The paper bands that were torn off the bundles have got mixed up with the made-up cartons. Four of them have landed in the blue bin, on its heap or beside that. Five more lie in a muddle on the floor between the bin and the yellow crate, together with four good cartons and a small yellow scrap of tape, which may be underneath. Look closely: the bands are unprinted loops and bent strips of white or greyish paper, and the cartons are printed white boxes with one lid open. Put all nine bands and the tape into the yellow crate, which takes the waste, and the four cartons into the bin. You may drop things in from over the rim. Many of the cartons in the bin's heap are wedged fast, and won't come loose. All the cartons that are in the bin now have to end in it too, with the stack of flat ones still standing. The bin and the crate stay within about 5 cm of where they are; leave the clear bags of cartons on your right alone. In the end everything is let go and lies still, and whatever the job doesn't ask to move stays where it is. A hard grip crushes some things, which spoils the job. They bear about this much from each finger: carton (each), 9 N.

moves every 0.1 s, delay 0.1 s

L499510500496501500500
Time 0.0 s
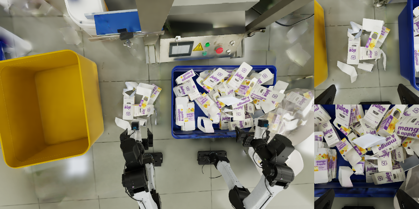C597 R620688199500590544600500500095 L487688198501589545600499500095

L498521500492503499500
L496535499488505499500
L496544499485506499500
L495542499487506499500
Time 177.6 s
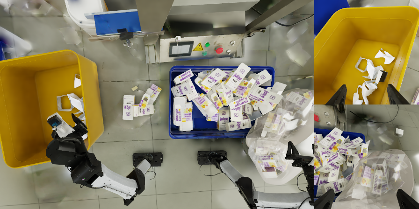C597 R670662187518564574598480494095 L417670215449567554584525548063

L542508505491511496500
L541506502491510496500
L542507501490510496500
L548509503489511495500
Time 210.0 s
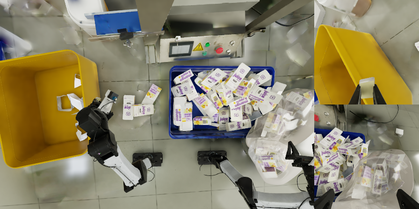C597 R670662187518564574598480494095 L439681231467579551568558454019

L471486483501498510500
L471487483500499511500
L464488480500498511500
L471490482501498509500
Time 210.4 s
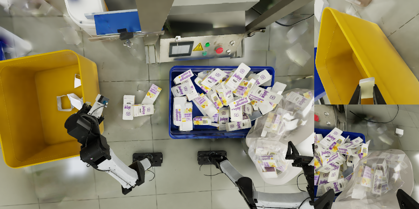C597 R670662187518564574598480494095 L429680226461578549564561454019

L470490483500498509500
L470491483500499510500
L464489481500499511500
L471491485501499509500
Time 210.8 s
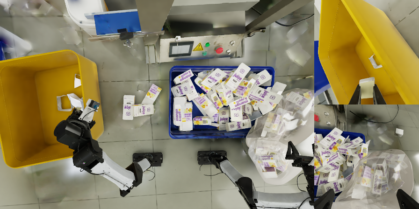C597 R670662187518564574598480494095 L418680221454576547561565455019

L472492486501499508500
L474494490500500507500
L473495490500500507500
L473497490500500507500
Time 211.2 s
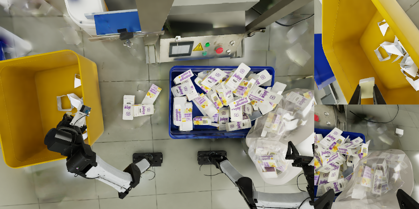C597 R670662187518564574598480494095 L409679216449573545558568456019

L479497495501500506500
L483498498501501505500
L485501500501501503500
L486503499
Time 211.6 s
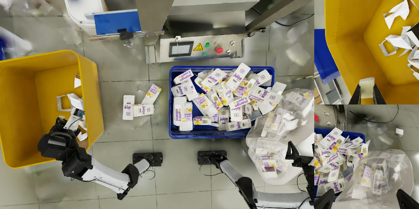C597 R670662187518564574598480494095 L404678213445570545555571456019

L486503499500500502500
L488500500
L489497500501500503500
L489495499502500504500
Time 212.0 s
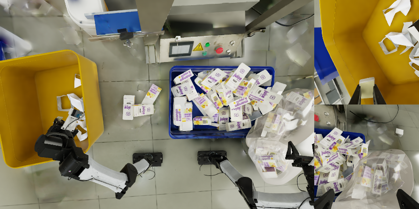C597 R670662187518564574598480494095 L401680212445571544555570455019

L489495499502500504500
L492496501502500503540
L495498502502500502540
L497499503502500501540
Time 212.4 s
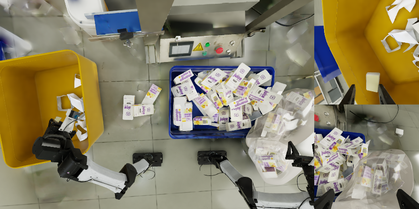C597 R670662187518564574598480494095 L399679211444570544554572456058

L497499503501500501527
L497500502501500501517
L497500502
L498500502
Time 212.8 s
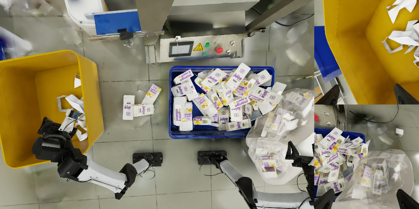C597 R670662187518564574598480494095 L398678211443569545553572456084

L498501502
hold
hold
hold
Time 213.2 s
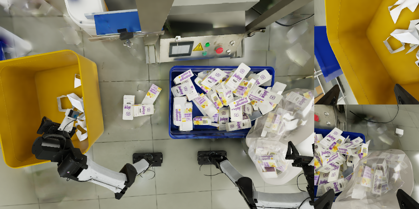C597 R670662187518564574598480494095 L398678212443568545553573456084

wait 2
L515501501497502499500
L528501501495504498500
L542499500493506498500
L553489498492508500500
L557480494492508501500
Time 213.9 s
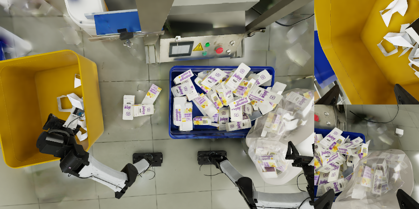C597 R670662187518564574598480494095 L406683214449574544554567449084

L543479490494505502500
L541486489492504501500
L543492490490505500500
L550494490489506500500
